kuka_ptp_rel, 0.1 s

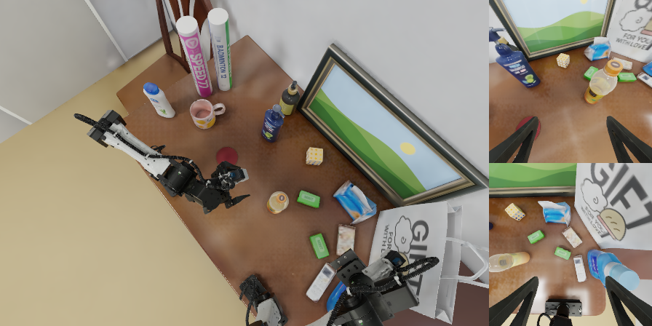R joints -13 78 99 -83 -7 -12, 279 -352 320, 48 1 -88, 2 -100 -1, 94. L joints -73 66 49 -28 -42 -33, 197 51 217, 79 -31 -53, -37 -93 0, 94. Camera 88 -95 1083, 18 21 -96, 77 -64 0

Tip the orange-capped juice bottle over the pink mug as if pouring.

L: PTP_REL {A1 -1.47, A2 3.95, A3 -0.42, A4 5.29, A5 -0.97, A6 0.97}
